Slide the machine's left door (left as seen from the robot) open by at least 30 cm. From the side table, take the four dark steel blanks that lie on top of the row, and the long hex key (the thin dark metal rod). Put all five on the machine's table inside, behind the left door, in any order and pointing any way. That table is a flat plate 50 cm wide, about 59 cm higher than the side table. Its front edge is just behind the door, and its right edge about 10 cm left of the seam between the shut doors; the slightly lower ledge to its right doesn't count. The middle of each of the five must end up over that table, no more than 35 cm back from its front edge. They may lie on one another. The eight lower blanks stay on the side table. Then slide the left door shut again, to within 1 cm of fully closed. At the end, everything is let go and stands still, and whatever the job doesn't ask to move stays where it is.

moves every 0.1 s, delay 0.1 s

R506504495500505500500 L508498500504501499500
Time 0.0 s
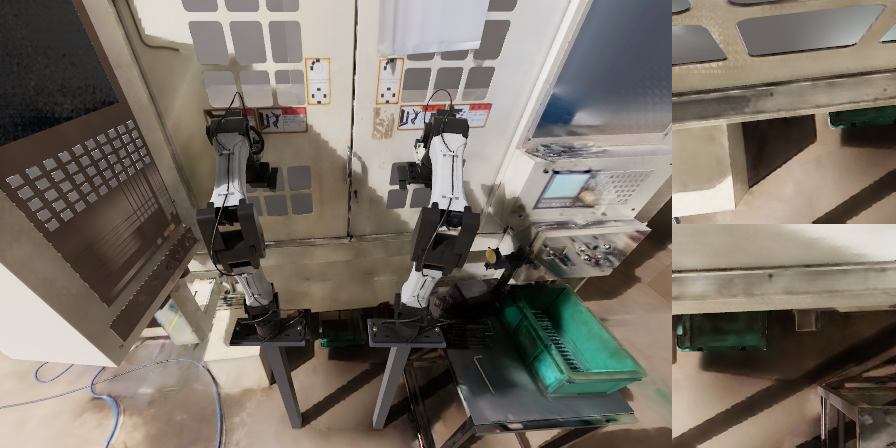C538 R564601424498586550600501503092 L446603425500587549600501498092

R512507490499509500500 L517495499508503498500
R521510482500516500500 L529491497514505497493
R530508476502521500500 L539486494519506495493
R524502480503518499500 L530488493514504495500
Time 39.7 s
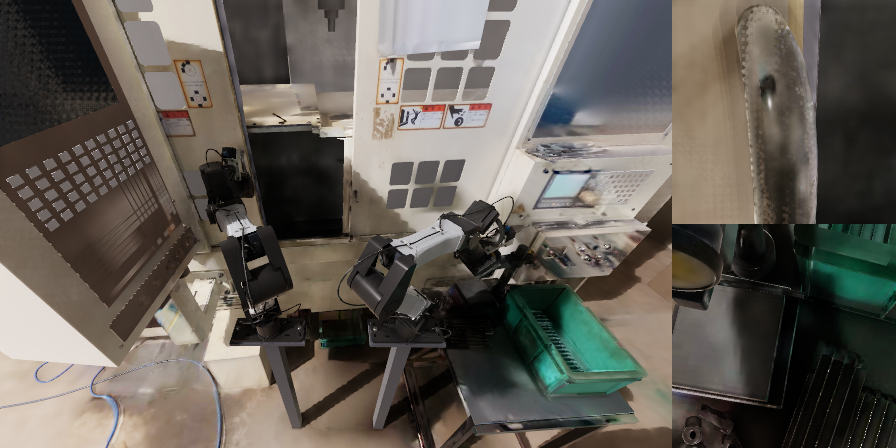C538 R611643383561577520528502404063 L432598443506508599600502493012

R508535490497509504500 L461500497498482499490
R508535491498509503500 L461500496498482499490
R509537493499509501500 L461500497499482499490
R507542492497510503500 L461500497499482499490
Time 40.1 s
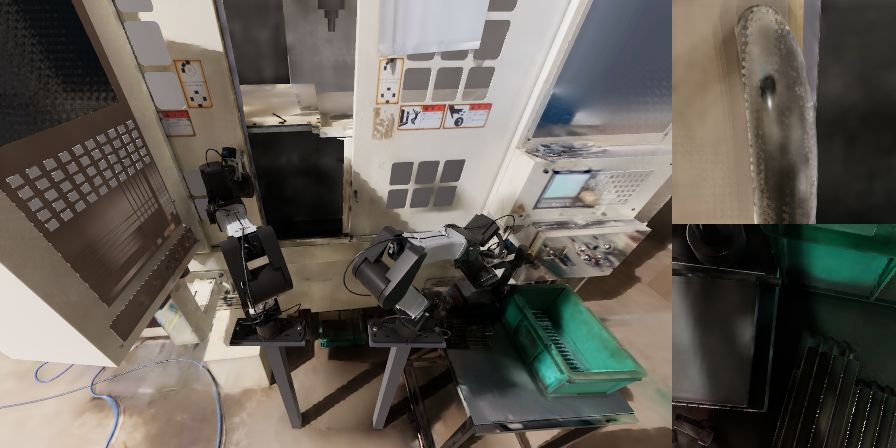C538 R614654381560578515520503402063 L432598443506508599600502493012

R505546490497510504500 L461500497498482499490
R507545491497511502500 L461500497498482499490
R504537491497509502500 L461500497499482499490
R502538490497509503500 L461500497499482499490
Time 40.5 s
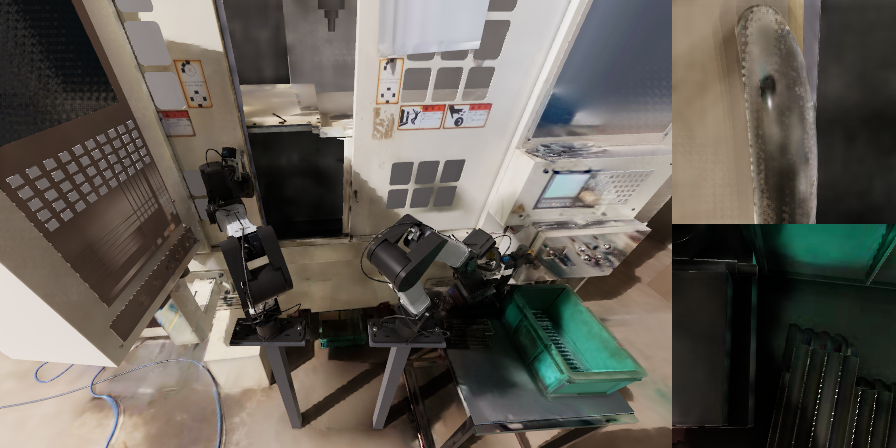C538 R617668380559580509512502401063 L432598443506508599600502493012

R505538492498509501500 L461500497498482499490
R503544491497509502500 L461500497498482499490
R500545489496509502500 L461500497499482499490
R500542490497509501500 L461500497499482499490
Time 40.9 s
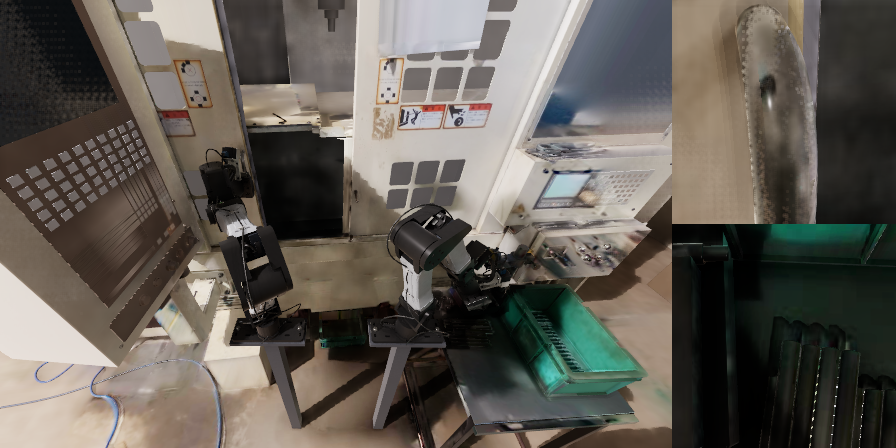C538 R619680380560580505505503400063 L432598443506508599600502493012

R499540492497508501500 L461500497498482499490
R497537492496507501500 L461500497498482499490
R496533492496506501500 L461500497499482499490
R496523493497504500500 L461500497499482499490
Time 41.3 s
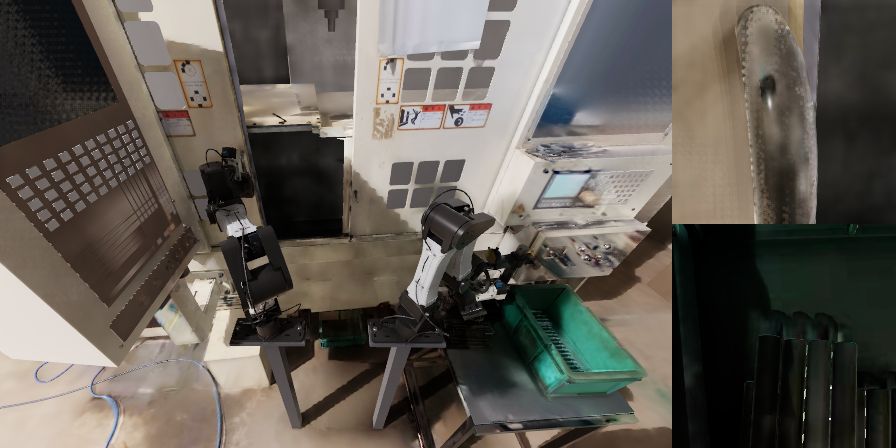C538 R621692379560580501498502400063 L432598443506508599600502493012

R496519495497503500500 L461500497498482499490
R496517496497503500500 L461500497498482499490
R496517497497503500500 L461500497499482499490
R497512497497502500500 L461500497499482499490
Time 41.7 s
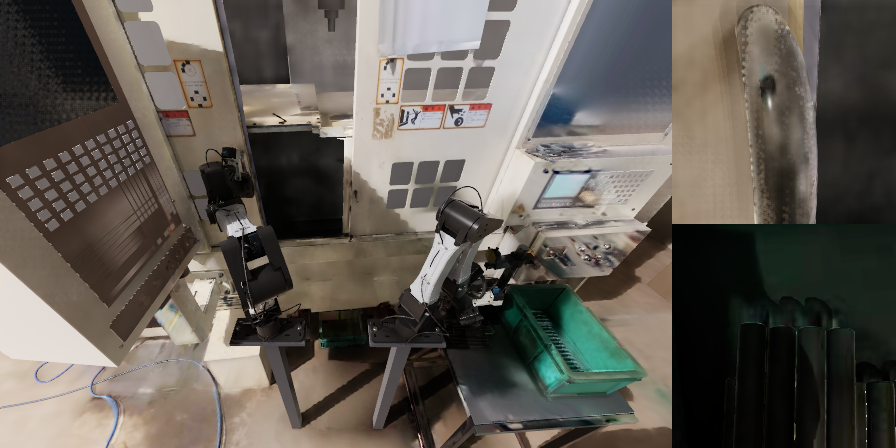C538 R621698378560580498495502400063 L432598443506508599600502493012

R498510497498502499500 L461500497498482499490
R499509498 L461500497498482499490
R498511497497502500500 L461500497498482499490
R496509497497501500500 L461500496499482499490
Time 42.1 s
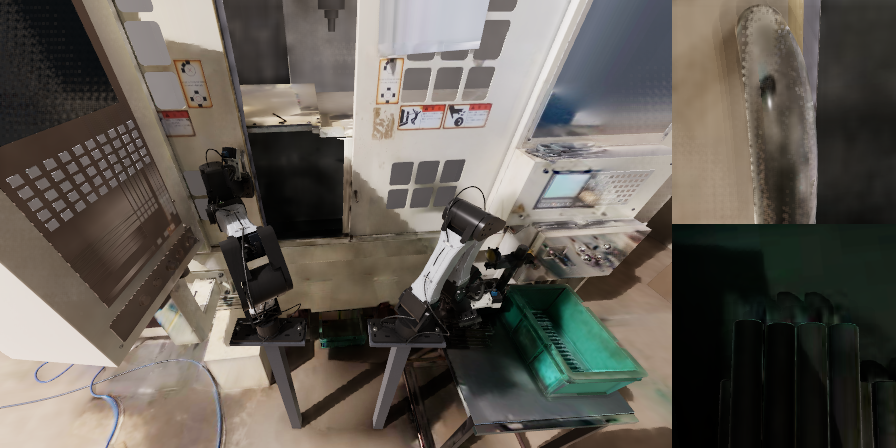C538 R621701378561579498494502400063 L432598443506508599600502493012

R499507498 L461499497499482499490
R500506499 L461500497498482499490
R498506498 L461500496498482499490
R498504498 L461500497498482499490
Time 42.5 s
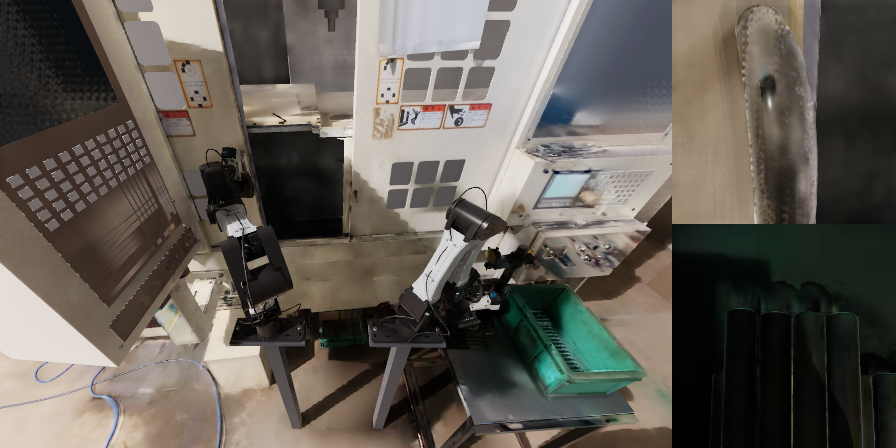C538 R620702378561579497493502400063 L432598443506508599600502493012

R499502499 L461500497499482499490
R499502499 L461500497498482499490
R499502499 L461500497498482499490
R499502499 L461500497499482499490
R499502499 L461500497499482499490
R500502498 L461500497498482499490
